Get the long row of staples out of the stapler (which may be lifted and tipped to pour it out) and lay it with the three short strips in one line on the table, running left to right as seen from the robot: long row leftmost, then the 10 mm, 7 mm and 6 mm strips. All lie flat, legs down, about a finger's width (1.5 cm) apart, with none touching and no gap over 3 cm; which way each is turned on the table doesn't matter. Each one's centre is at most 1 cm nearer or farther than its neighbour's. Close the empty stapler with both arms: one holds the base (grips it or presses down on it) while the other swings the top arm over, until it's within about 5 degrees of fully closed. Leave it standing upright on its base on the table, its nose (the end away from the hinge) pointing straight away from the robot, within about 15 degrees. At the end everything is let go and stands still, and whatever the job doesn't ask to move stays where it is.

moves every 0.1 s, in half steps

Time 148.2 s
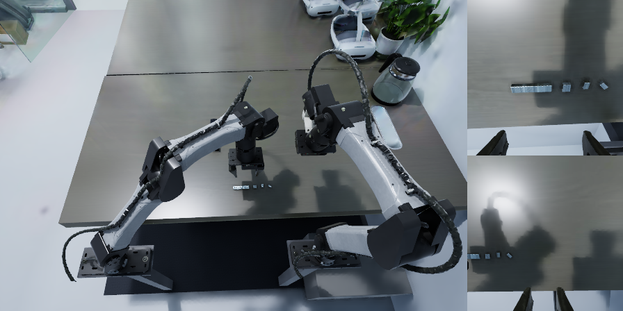C558 R554662355498595530600501504022 L512689347503599486600497503064

L517468481552496510500
L513468485560494505500
L516456499566494495500
L525448517557494485500
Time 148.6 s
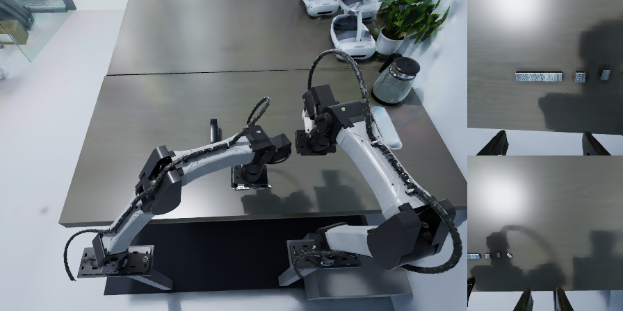C558 R554662355498595530600501504022 L512692339491600505600509500064

L527452523549494482500
L525458523543492482500
L519464515537494484500
L517462511535494484500
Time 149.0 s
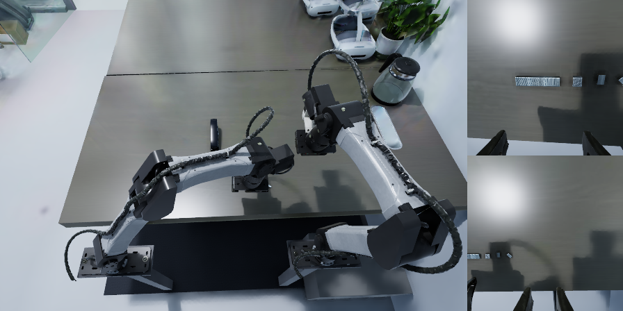C558 R554662355498595530600501504022 L512693338491598518600509502064

L522458505533498484500
L522456505533498482500
L520456509529496483500
L519454515525496483500
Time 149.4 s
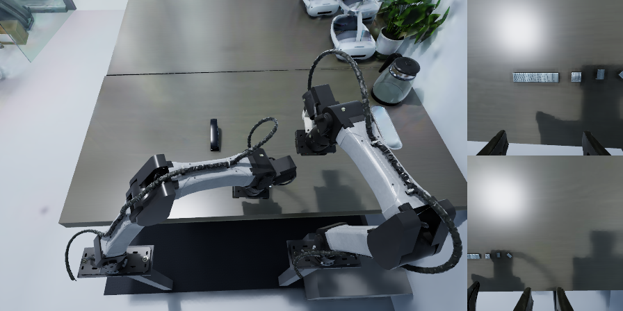C558 R554662355498595530600501504022 L512694336491596526600509502064

L519452519519496483500
L517452519517496483500
L515452515515498483500
L515452515515498483500
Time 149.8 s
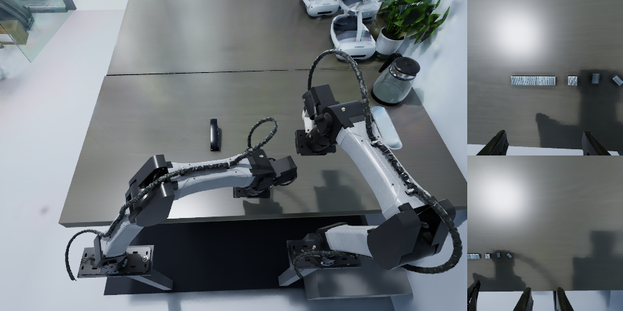C558 R554662355498595530600501504022 L513692337493595530600506504064

L513456513511498485500
L510470508508498490500
L506490504
L504504500
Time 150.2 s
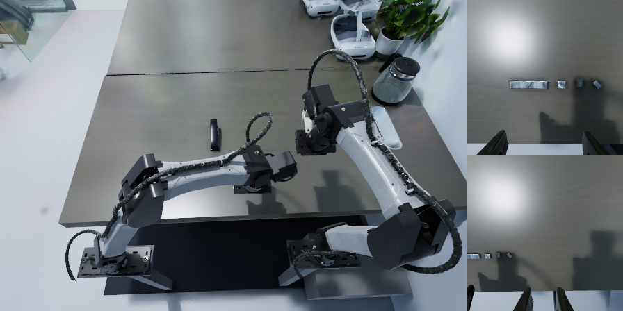C558 R554662355498595530600501504022 L515687339498594534600500505064

L502506498
L502506498
L500506498
L500504498
L500504498
L500504500
L500504498
L500504498
L500504500
L500504500
L500504498
L500504498
L500504500
L500504500
L498504498
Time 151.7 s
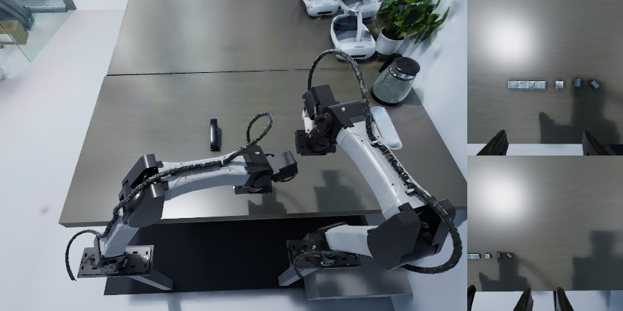C558 R554662355498595530600501504022 L515687339498594534600500505064

L498504498
L498502498
L498502498
hold
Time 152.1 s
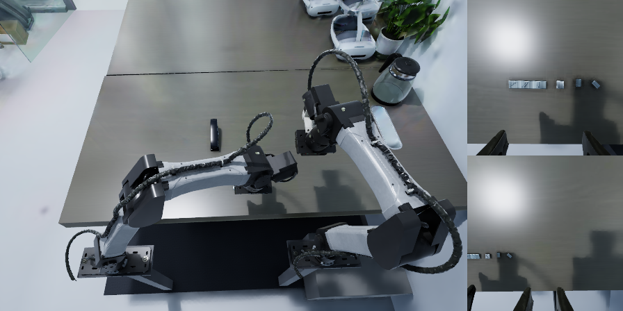C558 R554662355498595530600501504022 L515687339498594534600500505064

done
